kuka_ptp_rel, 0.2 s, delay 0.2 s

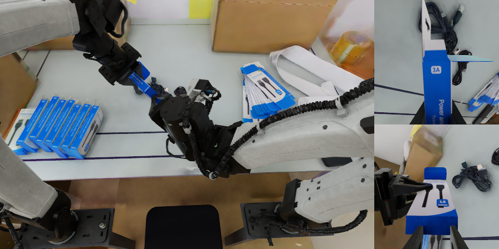R joints 63 85 31 34 35 75, 261 39 150, 86 43 -28, -2 -51 -86, 32. L joints -17 99 80 -53 16 -58, 354 108 134, 20 -34 -92, 58 -71 40, 22. Camera -75 -8 554, 55 -4 -83, -4 -100 2

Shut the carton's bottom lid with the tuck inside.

R: PTP_REL {A1 0.24, A2 -0.06, A3 -0.26, A4 0.29, A5 0.47, A6 0.24}
R: GRIP(30.4)
L: GRIP(19.3)
